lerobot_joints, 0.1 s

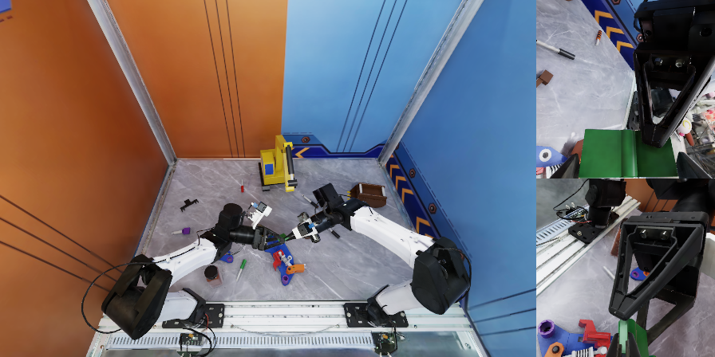R joints 32 86 61 -37 -61 -81, 195 -14 191, -25 86 -44, 84 42 34, 5. L joints -31 76 31 20 59 -34, 199 20 174, -2 -97 -23, -58 -17 79, 72. Camera -128 55 874, 65 0 -76, 0 -100 0
{"right_j1.pos": 31.5, "right_j2.pos": 85.5, "right_j3.pos": 60.7, "right_j4.pos": -37.2, "right_j5.pos": -60.5, "right_j6.pos": -80.6, "right_grip.pos": 5, "left_j1.pos": -30.6, "left_j2.pos": 75.7, "left_j3.pos": 31.4, "left_j4.pos": 19.9, "left_j5.pos": 58.5, "left_j6.pos": -33.5, "left_grip.pos": 75}

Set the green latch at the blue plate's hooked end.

{"right_j1.pos": 31.5, "right_j2.pos": 85.6, "right_j3.pos": 60.7, "right_j4.pos": -37.2, "right_j5.pos": -60.6, "right_j6.pos": -80.6, "right_grip.pos": 0, "left_j1.pos": -30.6, "left_j2.pos": 75.7, "left_j3.pos": 31.4, "left_j4.pos": 19.9, "left_j5.pos": 58.5, "left_j6.pos": -33.6, "left_grip.pos": 32}
